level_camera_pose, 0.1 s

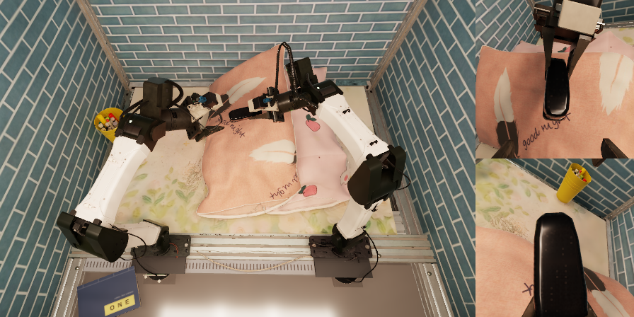R 29 640 526, -86 49 9, -18 -47 86, 33. L -76 592 473, 77 47 43, 30 32 -90, 72. Camera 931, -2 87 49, 100 2 0
R507660382414549509482453586033 L481648368577547543530532410072

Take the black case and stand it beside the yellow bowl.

R507660381413548509482452586000
